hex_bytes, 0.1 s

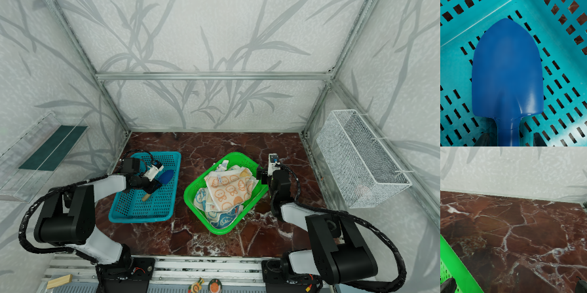R 217 682 454, 6 29 96, 99 -11 -4, 92. L -334 794 427, 29 86 42, 84 -1 -55, 33. Camera 820, -2 77 64, 100 2 0

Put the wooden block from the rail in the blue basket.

8008008008008008000007FF807802800800800A22
